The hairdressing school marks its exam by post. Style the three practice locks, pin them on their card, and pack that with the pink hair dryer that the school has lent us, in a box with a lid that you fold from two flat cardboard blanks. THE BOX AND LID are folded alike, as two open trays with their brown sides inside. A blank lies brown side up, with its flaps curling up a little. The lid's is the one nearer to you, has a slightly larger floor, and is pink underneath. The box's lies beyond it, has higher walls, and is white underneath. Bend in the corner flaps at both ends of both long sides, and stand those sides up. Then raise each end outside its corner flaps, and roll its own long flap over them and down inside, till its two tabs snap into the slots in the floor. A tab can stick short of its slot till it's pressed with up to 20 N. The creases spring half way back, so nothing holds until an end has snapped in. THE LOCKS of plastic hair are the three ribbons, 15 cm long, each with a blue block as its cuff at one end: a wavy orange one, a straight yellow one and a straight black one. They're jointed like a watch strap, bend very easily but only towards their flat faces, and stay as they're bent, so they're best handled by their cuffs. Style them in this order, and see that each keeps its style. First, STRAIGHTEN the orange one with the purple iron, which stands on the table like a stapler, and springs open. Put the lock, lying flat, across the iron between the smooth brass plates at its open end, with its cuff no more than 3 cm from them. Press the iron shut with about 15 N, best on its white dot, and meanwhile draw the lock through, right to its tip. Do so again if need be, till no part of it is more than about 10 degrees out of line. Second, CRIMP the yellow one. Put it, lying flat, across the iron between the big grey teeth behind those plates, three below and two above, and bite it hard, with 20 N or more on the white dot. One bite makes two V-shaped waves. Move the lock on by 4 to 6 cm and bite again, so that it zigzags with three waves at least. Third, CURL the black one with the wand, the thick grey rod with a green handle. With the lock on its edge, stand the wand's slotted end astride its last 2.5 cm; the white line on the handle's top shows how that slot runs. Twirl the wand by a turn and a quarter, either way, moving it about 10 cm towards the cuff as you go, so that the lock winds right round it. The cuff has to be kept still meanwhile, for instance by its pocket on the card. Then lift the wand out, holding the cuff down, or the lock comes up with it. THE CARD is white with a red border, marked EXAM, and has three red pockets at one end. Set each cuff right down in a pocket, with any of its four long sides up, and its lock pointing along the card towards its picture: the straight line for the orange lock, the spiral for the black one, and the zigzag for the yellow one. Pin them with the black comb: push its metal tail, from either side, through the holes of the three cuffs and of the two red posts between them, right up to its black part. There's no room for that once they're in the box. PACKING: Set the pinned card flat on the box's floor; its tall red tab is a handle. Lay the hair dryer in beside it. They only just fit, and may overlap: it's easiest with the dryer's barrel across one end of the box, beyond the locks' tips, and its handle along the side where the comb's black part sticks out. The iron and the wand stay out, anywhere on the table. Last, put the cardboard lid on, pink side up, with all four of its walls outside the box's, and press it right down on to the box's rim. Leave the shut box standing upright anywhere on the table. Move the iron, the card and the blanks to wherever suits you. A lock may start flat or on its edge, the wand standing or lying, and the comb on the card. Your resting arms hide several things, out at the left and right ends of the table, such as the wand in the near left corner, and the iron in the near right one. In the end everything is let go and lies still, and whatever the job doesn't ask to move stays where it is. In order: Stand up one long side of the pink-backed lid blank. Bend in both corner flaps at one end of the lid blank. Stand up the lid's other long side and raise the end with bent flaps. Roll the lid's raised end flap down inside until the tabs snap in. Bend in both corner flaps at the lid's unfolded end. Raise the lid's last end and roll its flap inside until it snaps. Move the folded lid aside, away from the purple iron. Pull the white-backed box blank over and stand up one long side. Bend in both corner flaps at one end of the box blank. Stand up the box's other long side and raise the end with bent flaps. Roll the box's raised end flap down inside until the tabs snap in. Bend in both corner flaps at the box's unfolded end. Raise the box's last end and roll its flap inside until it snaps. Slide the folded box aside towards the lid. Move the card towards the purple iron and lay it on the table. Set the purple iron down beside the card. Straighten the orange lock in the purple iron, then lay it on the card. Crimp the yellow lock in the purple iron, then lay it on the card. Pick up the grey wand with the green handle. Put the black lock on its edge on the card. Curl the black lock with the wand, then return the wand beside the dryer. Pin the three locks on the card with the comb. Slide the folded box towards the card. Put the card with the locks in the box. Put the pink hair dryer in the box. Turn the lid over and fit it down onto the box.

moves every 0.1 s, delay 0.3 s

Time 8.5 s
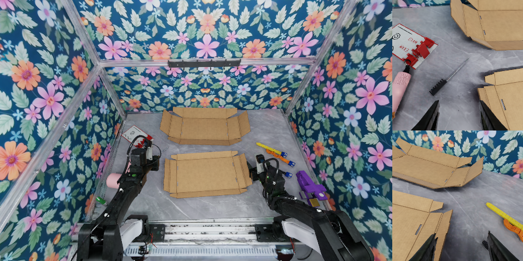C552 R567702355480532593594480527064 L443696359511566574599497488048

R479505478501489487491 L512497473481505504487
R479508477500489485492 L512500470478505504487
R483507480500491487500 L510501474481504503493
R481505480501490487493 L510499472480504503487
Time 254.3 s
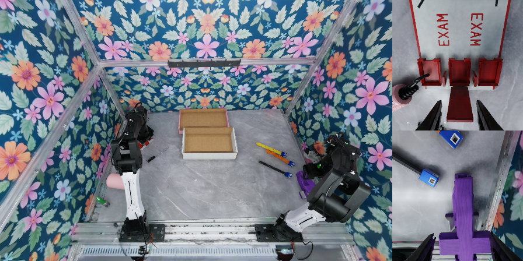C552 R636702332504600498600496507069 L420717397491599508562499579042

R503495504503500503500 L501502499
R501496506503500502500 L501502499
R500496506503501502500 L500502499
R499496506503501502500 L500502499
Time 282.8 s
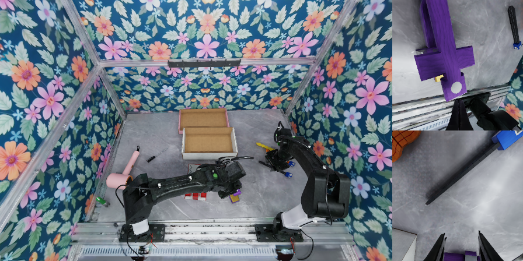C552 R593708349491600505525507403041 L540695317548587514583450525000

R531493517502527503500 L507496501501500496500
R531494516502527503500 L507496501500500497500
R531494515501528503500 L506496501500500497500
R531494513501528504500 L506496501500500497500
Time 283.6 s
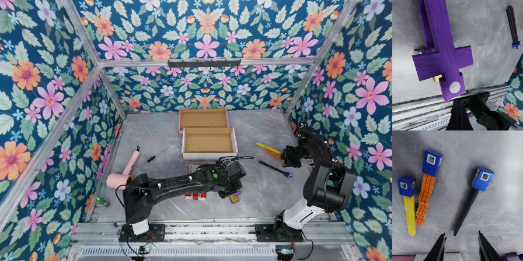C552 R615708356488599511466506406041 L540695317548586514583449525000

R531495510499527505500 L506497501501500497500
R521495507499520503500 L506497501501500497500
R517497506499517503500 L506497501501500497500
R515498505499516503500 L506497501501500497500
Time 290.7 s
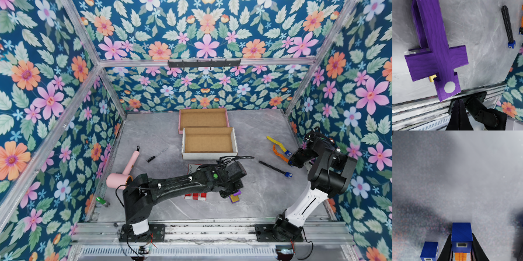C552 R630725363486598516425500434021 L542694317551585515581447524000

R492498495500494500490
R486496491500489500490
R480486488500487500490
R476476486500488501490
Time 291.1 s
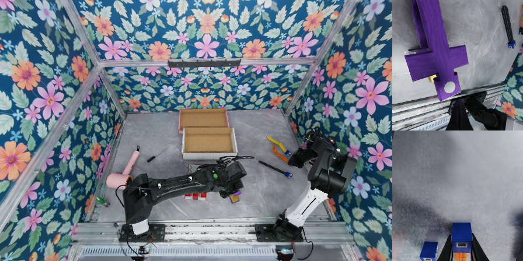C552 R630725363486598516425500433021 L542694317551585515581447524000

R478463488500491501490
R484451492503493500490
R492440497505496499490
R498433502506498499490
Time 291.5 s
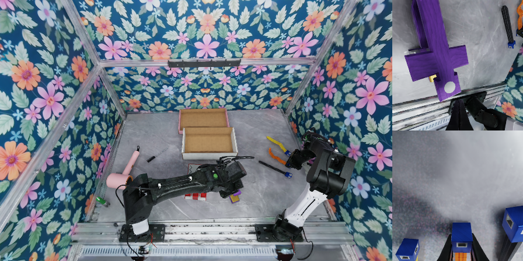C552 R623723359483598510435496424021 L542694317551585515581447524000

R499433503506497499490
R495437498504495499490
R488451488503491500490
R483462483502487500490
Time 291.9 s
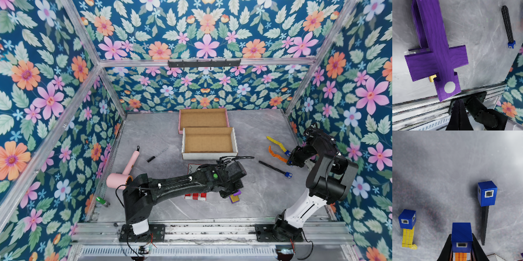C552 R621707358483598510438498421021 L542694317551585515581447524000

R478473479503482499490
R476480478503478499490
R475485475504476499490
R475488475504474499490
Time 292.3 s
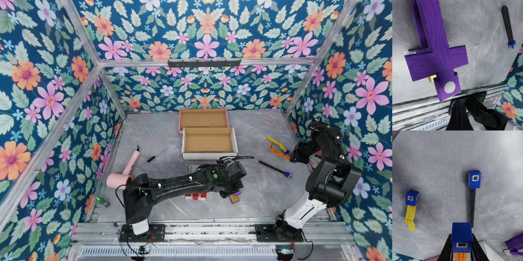C552 R617699354482598507447496415021 L542694317551585515581447524000

R475489475504474499490
R475488477505473499490
R476489476505473499490
R477490476505473499490
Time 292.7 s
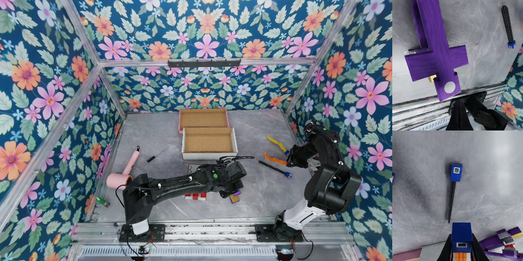C552 R607698345479598501473495404021 L542694317551585515581447524000

R477491476505474500490
R478491476504474500490
R480495478504477500490
R482499480504479500490
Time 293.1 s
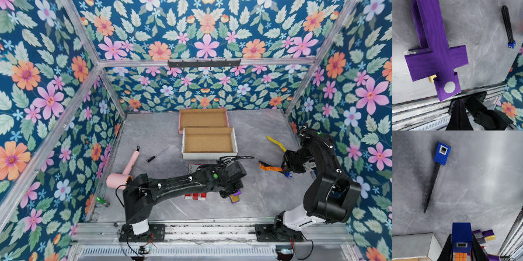C552 R600697338478598496497496400021 L542694317551585515581447524000

R487509485504483500490
R491515490505487500490
R497522498506492499490
R500522505507496498490
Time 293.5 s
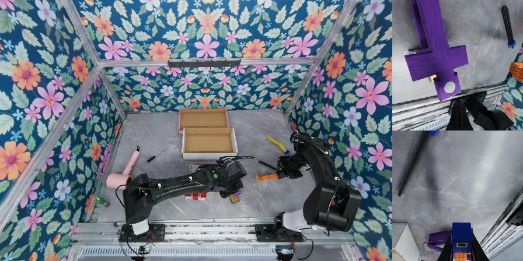C552 R592700330478597489522494403021 L542694317551585515581447524000

R503519511509498498490
R504511513509500498490
R504509513508500498490
R504508511507501498490
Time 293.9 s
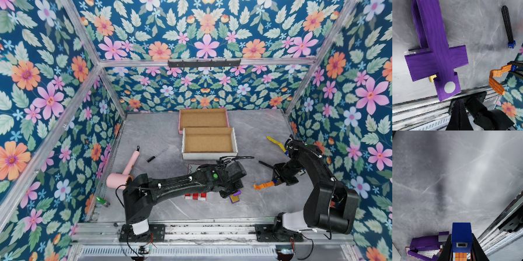C552 R591707327477596487527493404021 L542694317551585515581447524000

R503510509506501498490
R503509508505501499490
R503508509505501499490
R503507509505501499490
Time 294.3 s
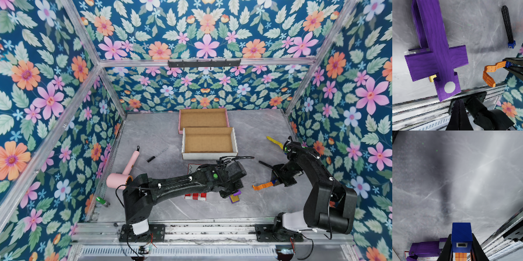C552 R591711328478597489528496404021 L542694317551585515581447524000

R503507509505501499490
R503506508505501499490
R503503508505501499490
R502501508505501499490
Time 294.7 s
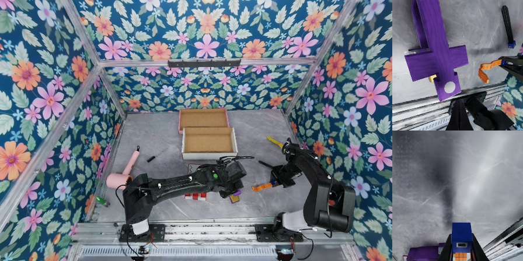C552 R591714328478597489528496404021 L542694317551585515581447524000

R502499508505501499490
R502498507504501499490
R502498507504501499490
R502498506504501499490
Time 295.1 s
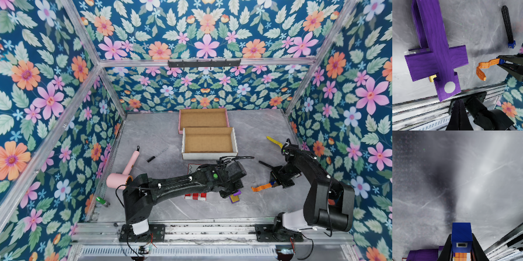C552 R591715328478597490528497404021 L542694317551585515581447524000

R502498506504501499490
R502498506504501499490
R502498506504501499490
R502498506504501499490
R502498506503501499490
R502497504
R501497503
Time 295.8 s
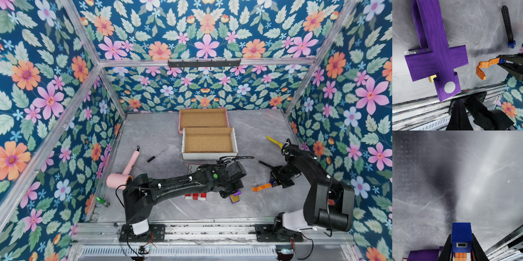C552 R591715329479597491528497404021 L542694317551585515581447524000

R501497502
R501497503
R501497503
R501497503
R501497503
R501497503
R501497502
R501497502
R501497502
R501498502
R501498502
R494499492501497500490 L500505499
R486501481501494500490 L501510498
R479502472500491500490 L501514497
R476504467498490501490 L504514497
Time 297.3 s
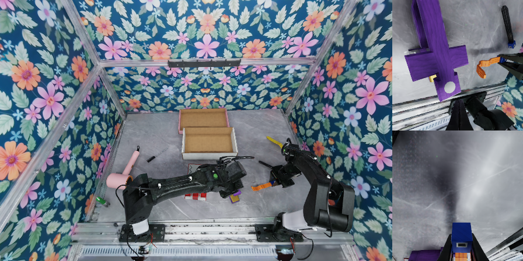C552 R592715329479598493528499404021 L542694317551585515581447524000

R473504472498493501490 L505508498
R470504475497496501490 L506503499
R466503480497500501490 L505498500
R464502484497503501490 L504498500
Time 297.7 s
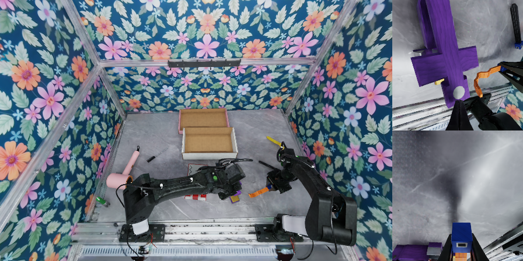C552 R583716321481598492540501408021 L541699316549586514582449525000

R463502485497505501490 L503498500
R463503487498506501490 L503499500
R463503489498508501490 L503499500
R465503492499509502490 L503499499
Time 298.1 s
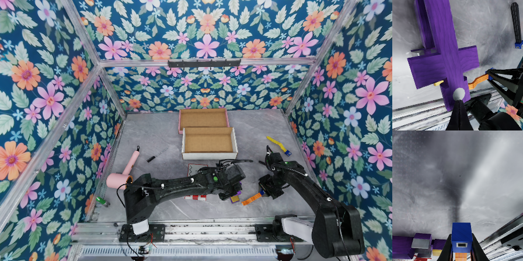C552 R571716315482598490545499411021 L541699316550585514582448525000

R476503496499509502490 L503499499
R483503502498511502490 L503499500
R486503507498512502490 L502499500
R486504510498511501490 L503499500
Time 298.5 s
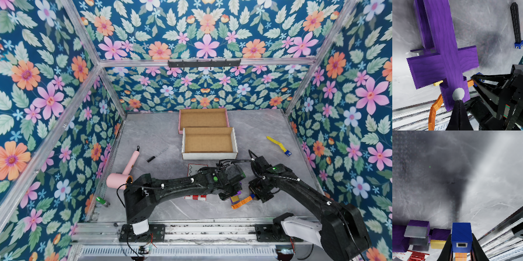C552 R562716313482598491544500410021 L542699316550585515582448525000

R485503512499510502490 L502499500
R486500513500509502490 L503499500
R487499513501507502490 L502499500
R487501511500506502490 L503499500
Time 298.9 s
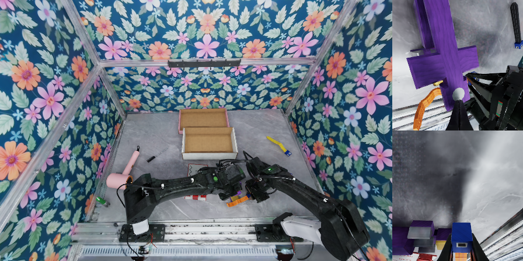C552 R559718315482598491534498406021 L542699316550585515582448525000

R489502509500504502490 L502499500
R491504506500503502490 L502499500
R491504505 L502499500
R492505503 L503499500
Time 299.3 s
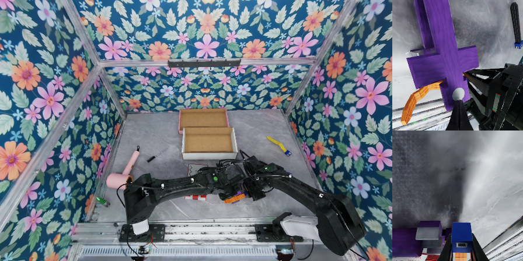C552 R556719317481598492529498404021 L542699316550585515582448525000

R494505501 L502499500
R496504500 L502499500
R498504499 L502499499
R499504498 L502499500
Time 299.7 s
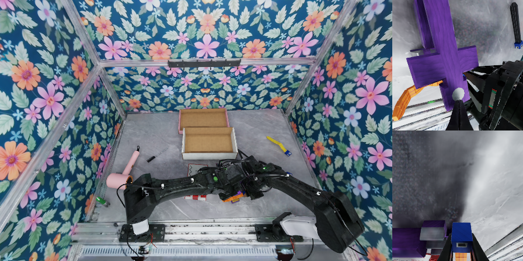C552 R555719318479598494528501404021 L542699316550585515582448525000

R499504498 L502499499
R499503497 L502499500
R499503497 L502499500
R499504497 L502499500
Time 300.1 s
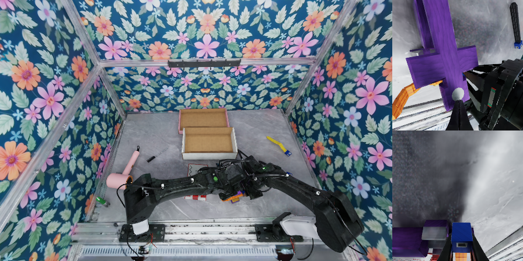C552 R554719319479598495528501404021 L542699316551585514582447524000

R499503497 L502499500
R499503497 L502499500
R499503497 L502499500
R499504497
R499503497
R499503497
R499503498
R499503498
R499503498 L501507499
R499503498 L501514498
R499502498 L501521496
R500502498 L500525494
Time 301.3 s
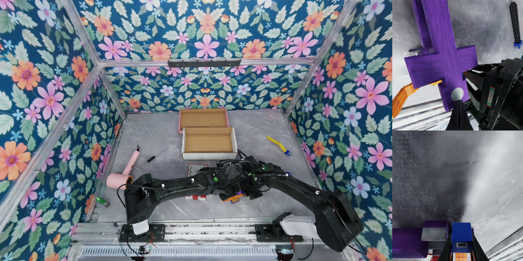C552 R554719319479598494528500404021 L542699316551585515581447524000

R500501498 L500526493
R500501498 L499527492
R500502498 L499525494
R500502498 L498524495
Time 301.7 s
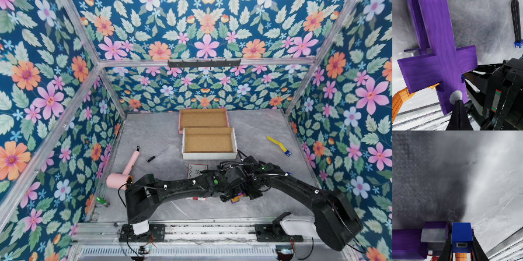C552 R554720319480598494528500404021 L543703315552584516580445524000

R500503498 L498523496
R500503498 L497523496
R500504498 L491526494497500505500
R500504498 L484530493496500509500
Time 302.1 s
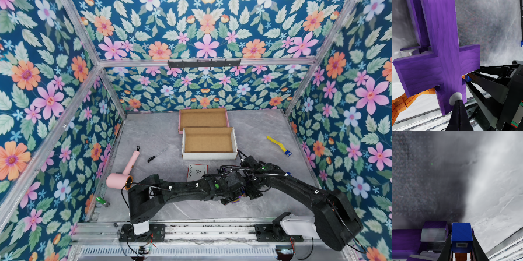C552 R554720319479598494528500404021 L544708314553583516580445524000

R500503498 L479533492495500512500
R500502498 L474537491495500514500
R500502498 L468542489494500517500
R500502498 L464546488493500519500
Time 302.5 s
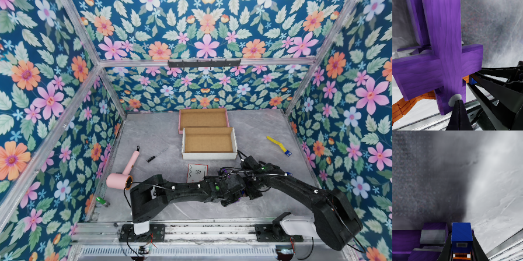C552 R554720319479598494528500404021 L545712313552584516580445524000

R500502498 L464545489493500519500
R500502498 L465544489493500519500
R506502500 L465544489493500519500
R513502502 L465544489493500519500
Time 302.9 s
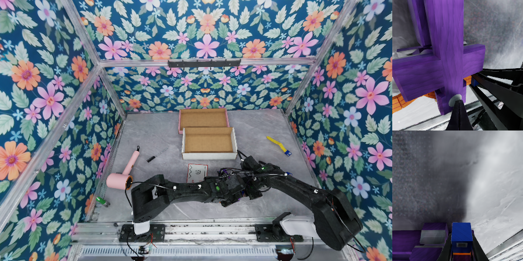C552 R554720319479598494528500404021 L545712313552584515580445524000

R518501503 L465544489493500519500
R523501504 L465544489493500519500
R527501505500499496490 L464544488493500519500
R530501505501499495490 L463543488493500519500
R530501505501498494490 L463543488493500519500
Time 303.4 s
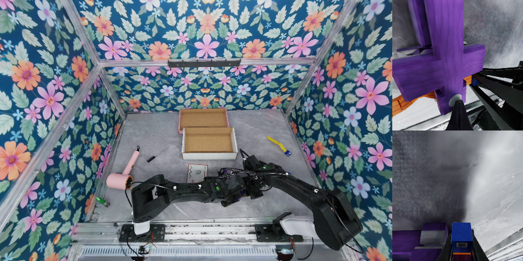C552 R556720319474596492527499404021 L545712313553583516580445524000

R530502505501498494490 L462543488493501520500
R532502505500498493490 L462543487493501520500
R531501504500498494490 L461543487493501520500
R531501505500497494490 L461543487493501521500
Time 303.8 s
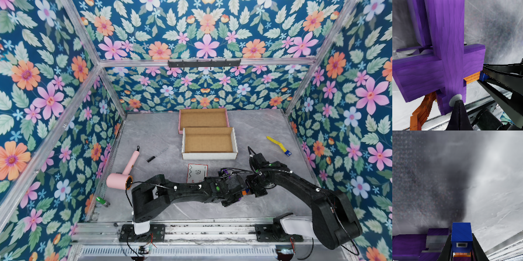C552 R562721321473596493526500403021 L546712314554583516579444525000

R529499505501496495490 L461543487493501521500
R527499505501496495490 L461543487493501521500
R529498506501496494490 L461543487493501521500
R530497507501496494490 L460543487493501521500
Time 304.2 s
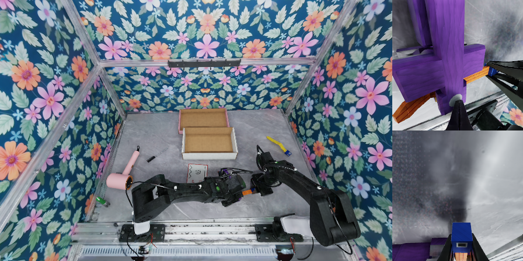C552 R568721322474596492525499403021 L546712314554583516579444525000

R532497508501496493490 L460543487493501521500
R531497509502496493490 L460543487493501521500
R527496509501496495490 L460543487493501521500
R527496509501496496490 L460543487493501521500
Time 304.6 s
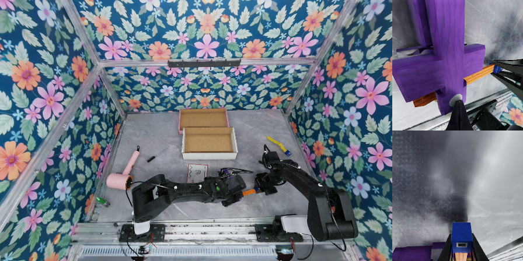C552 R575722324475596492525498403021 L546712314554583516579444525000

R527495509501496496490 L460543487493501521500
R529496510502496495490 L460543487493501521500
R530496510502496494490 L460543487493501521500
R527496509502496496490 L460543487493501521500
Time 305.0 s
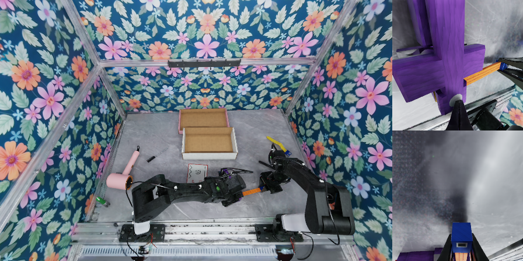C552 R580722325474596491525498403021 L546712314554582516579443525000

R525495508501496497490 L460543487493501521500
R524495508501496497490 L460543487493501521500
R524495508501496498490 L460543487493501521500
R517495505500496498490 L460543487493501521500
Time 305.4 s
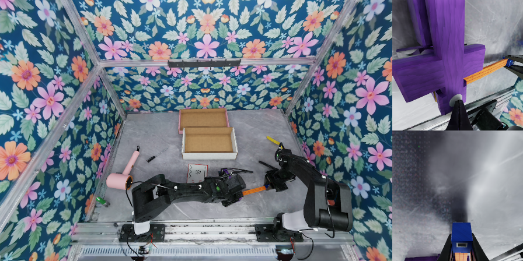C552 R588722327477597493524499403021 L546712314554582516579443525000

R512495503500496498490 L460543487493501521500
R506495501500496498490 L468532490495501516500
R505495501500497498490 L476522492496501512500
R505495501500498498490 L483511495498501508500
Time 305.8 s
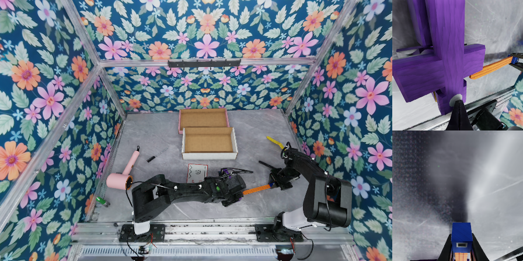C552 R593722329477597493525499403021 L546712314554582516579443525000

R505495501 L491501497499501503500
R507492500 L489492499499501504500
R509488499 L488483502499501504500
R510486499 L488476503499501504500
R511485499501498498490 L489471504499501503500
R510485499501498498490 L490468504
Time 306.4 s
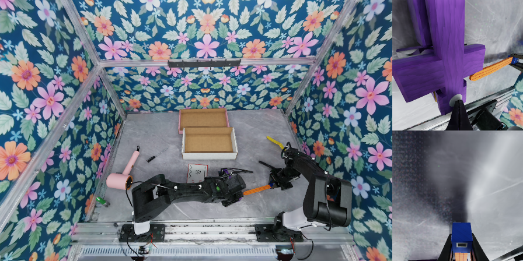C552 R593722328477597492526498404021 L546712314553583516579444525000

R508487500502498498490 L490472503
R508487500502498498490 L491474502
R507487501502498498490 L492475502
R508487501502498498490 L493474502
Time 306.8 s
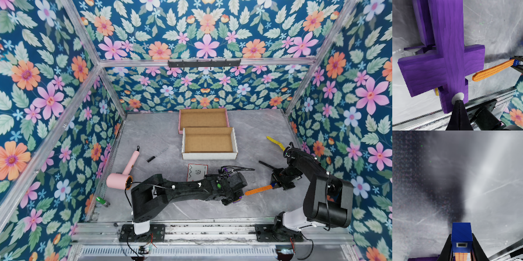C552 R594720328477597491526497403021 L545708314550585515581447526000

R508487501502498498490 L494472503
R508487501502498497490 L494471503501502498500
R507487501502498497490 L495470502501502498500
R507488501502498497490 L495473502501502498500
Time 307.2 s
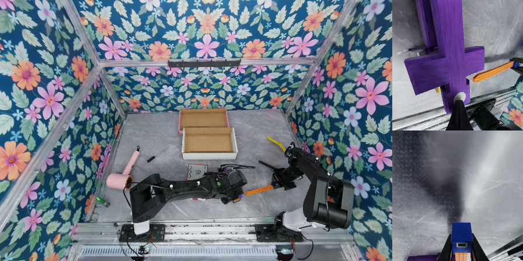C552 R595719327476597491526497404021 L544706315549586515582449526000

R507489501502498498490 L496475501501502498500
R506490502502498498490 L496477500501502497500
R506491502502498498490 L497478500501503497500
R506491503502498498490 L497478500501502497500
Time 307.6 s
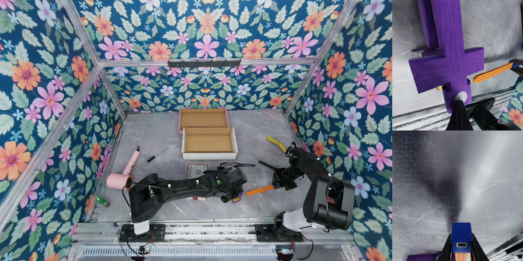C552 R595718327477597491527497404021 L543704316548586515582449526000

R505491502502499498490 L497479500501502497500
R505491502502499498490 L497479500501502497500
R505491502502499498490 L497479500501502497500
R505491502502499498490 L497479500501502497500
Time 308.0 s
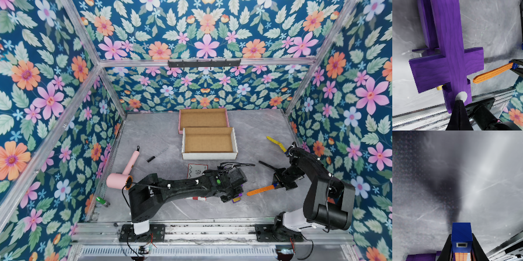C552 R596718327477597491527497404021 L543704316548586515582449526000

R505491502502499498490 L497479500501502497500
R505491502502499498490 L497479500501502497500
R505492502502499498490 L498481500500502497500
R504495501 L500486500500502497500
R502499500 L502492500
L503495498
L503496498
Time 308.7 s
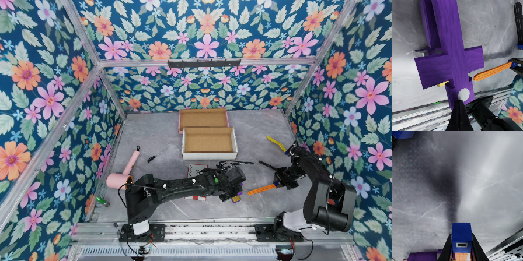C552 R597716328478597493527499404021 L542700316549586516582448525000

L503496498
L503496499
L503496499
L503496499
L503496499
L503496499
L503496499
L503496499
L503497500
L502497501
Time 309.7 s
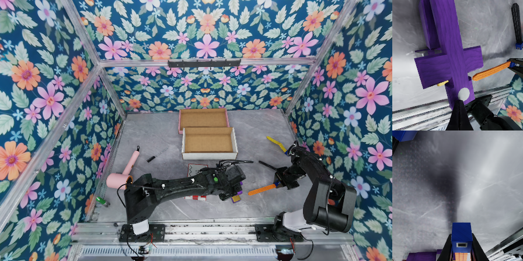C552 R597716328478597492528499404021 L541700316550585515582448525000

L502497501
L502497501
L502497501
L502497501
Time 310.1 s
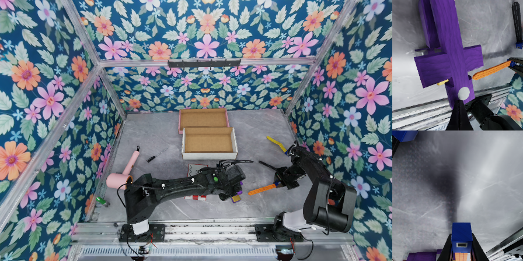C552 R597716328478597493528499404021 L542700316550586514582448525000

L502497501
L502497501
L502497501
L502498502
L502498502
L502498501
L502498501
L492486502
L483475502
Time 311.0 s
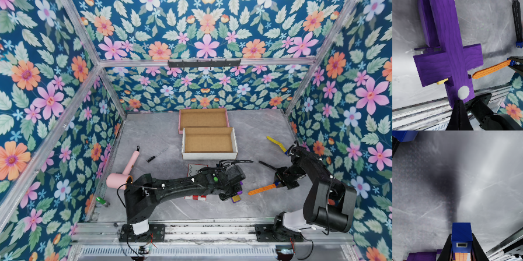C552 R597716328478597493528499404021 L542700316550585514582448525000

L483476501
L473483504501499503500
L464496506500499508500
L456503507499499511500
L450507507499499512500
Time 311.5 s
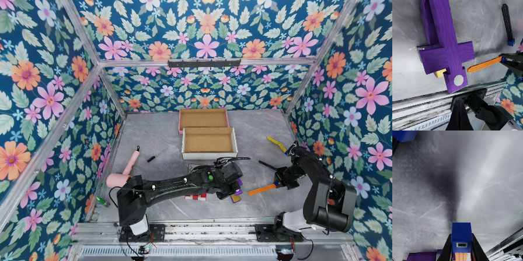C552 R597716328478597492528499404021 L537690316553584515580445524000

L447511505499500513500
L445515504499500514500
L457516502498501512500
R500489500 L457515502498501512500
